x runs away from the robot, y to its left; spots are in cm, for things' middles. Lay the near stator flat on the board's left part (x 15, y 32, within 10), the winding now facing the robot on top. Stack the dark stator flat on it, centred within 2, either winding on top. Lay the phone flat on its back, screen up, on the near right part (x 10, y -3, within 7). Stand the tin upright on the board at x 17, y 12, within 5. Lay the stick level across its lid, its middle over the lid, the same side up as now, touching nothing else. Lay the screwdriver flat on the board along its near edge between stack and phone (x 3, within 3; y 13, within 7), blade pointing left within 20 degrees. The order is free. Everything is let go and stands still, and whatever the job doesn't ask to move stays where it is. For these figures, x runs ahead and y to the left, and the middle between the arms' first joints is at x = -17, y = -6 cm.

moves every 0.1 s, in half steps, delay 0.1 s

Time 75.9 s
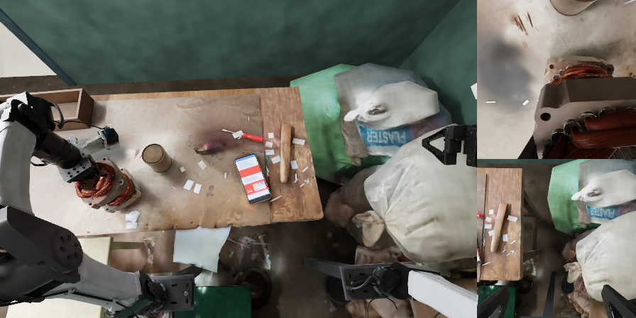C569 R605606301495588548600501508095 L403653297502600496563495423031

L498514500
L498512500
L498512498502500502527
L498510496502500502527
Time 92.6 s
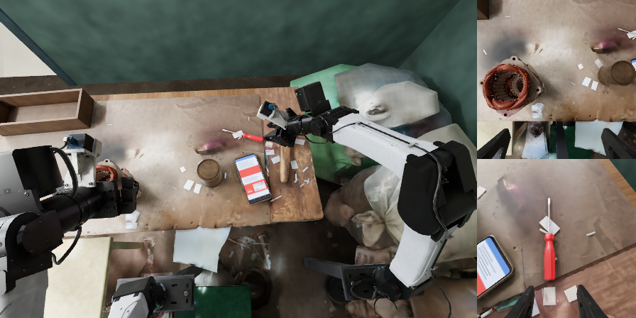C569 R523670338436574521532501595045 L435623281497588547600500507094

R486506495498494504500
R488504495
R492502497
R496498500
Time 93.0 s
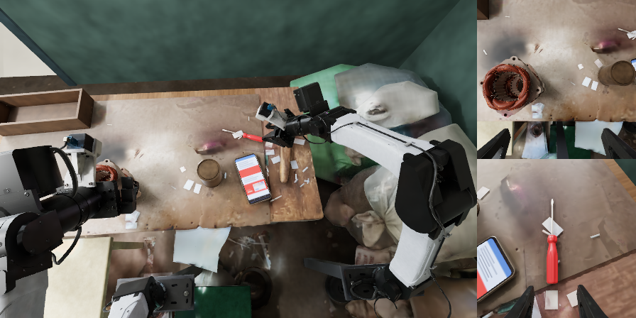C569 R522671337435574519530502595045 L435623281497588547600500507094

hold
hold
hold
hold
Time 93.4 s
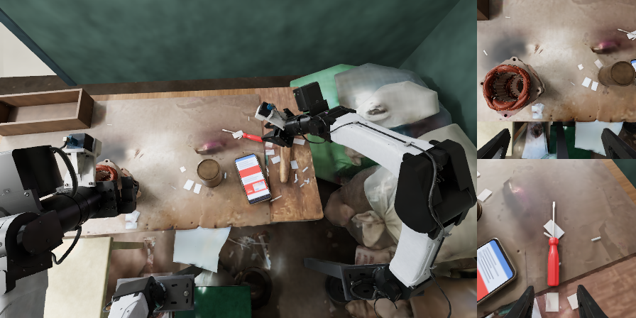C569 R522670338434573518529502596045 L435623281497588548600500507094

hold
R490512501
R478522502500502498500
R463532505
R461534507
R467528513502506498500
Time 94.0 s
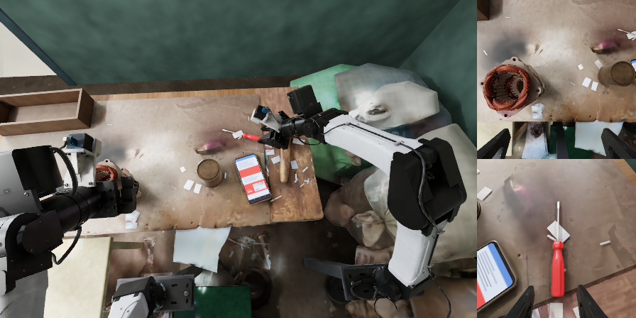C569 R517675336434573516526503596045 L435623281497588548600500507094

R478518518504508500500
R486512521504510500500
R488510521504508498500
R488510519504508498500
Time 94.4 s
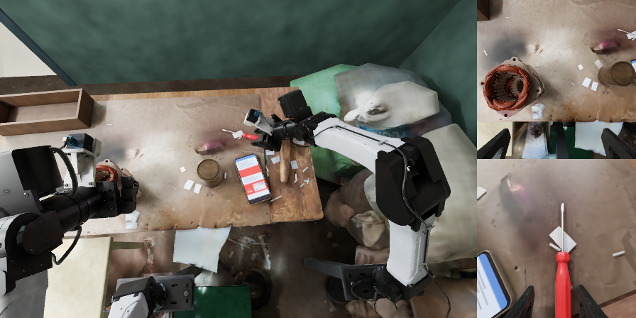C569 R514678337434573516527503596045 L435623281497588548600500507094

R488512517504508498500
R493510511502506498500
R493510511502506498500
R493508513502506498500
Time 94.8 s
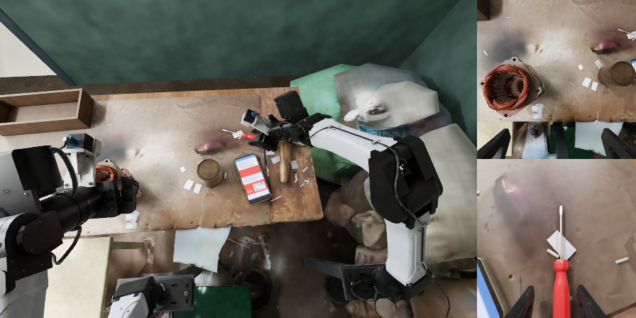C569 R511680338434573517527503596045 L435623281497588548600500507094

R495506514502506498500
R497506512502506498500
R499504510502506498500
R501502510502506498500
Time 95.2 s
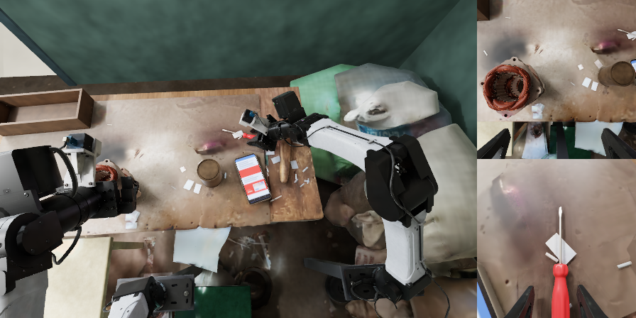C569 R510681339434573517527503596045 L435623281497588548600500507094

R501500510502506498500
R501502508502506498500
R501500508502506498500
R502502504
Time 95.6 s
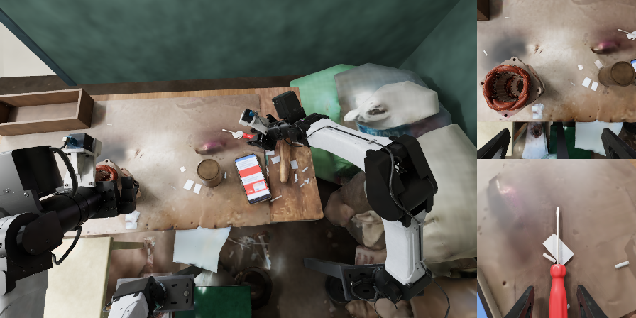C569 R510681339434573518529502596045 L435623281497588548600500507094

hold
hold
hold
R502502496
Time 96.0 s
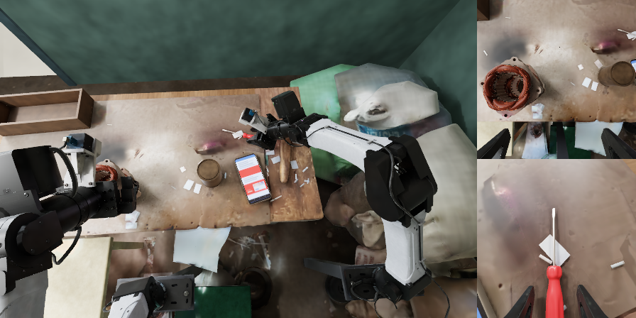C569 R510681340435573520530501595045 L435623281497588548600500507094

R502502496
R502502496
R502502496
R502502496
R502502496
R500502496498500500491
R500500498498500500491
R500498498500500500482
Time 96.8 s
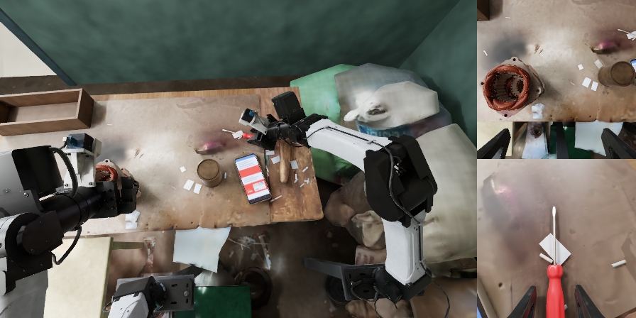C569 R511681340435573520530501595036 L435623281497588548600500507094

R500498500500500500482
R500500498500500500482
R500498500500500500485
R500498500500500500488
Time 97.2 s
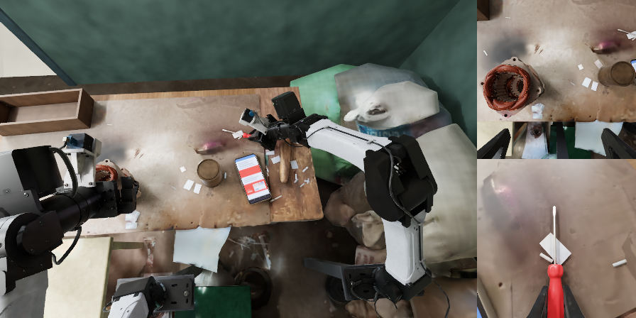C569 R511682340435573520530501595017 L435623281497588548600500507094

R500498500500500500488
R500498500500500500493
R500498500500500500493
R498482496500500500493
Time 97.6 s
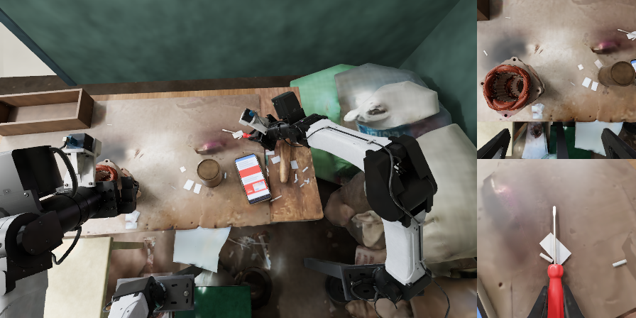C569 R511682340435573520530501595016 L435623281497588548600500507094

R497464494
R493438485
R488412477500498500490
R479396464504496504490
R470390455507494507490
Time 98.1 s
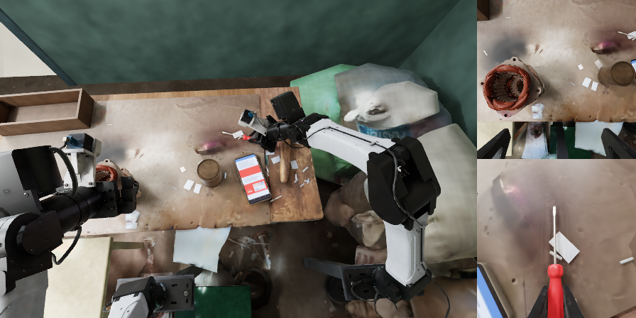C569 R510679336436575517530504595016 L435623281497588548600500507094

R467402445507494509490
R468422435505492507490
R468438431503492506490
R468442433503492506490
